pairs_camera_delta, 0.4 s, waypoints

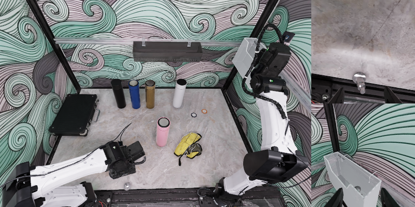R 488 -199 608, 67 -53 52, 74 53 -42, 53. L -141 315 689, -3 58 81, 96 -20 17, 56. Camera 828, 2 -64 -77

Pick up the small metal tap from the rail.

R: position x=-4 y=-9 z=+11 rotation rx=-0.3 ry=-0.5 rz=-1.3 grip=+1 | L: position x=+2 y=+44 z=-17 rotation rx=-4.3 ry=-4.3 rz=-6.7 grip=-1
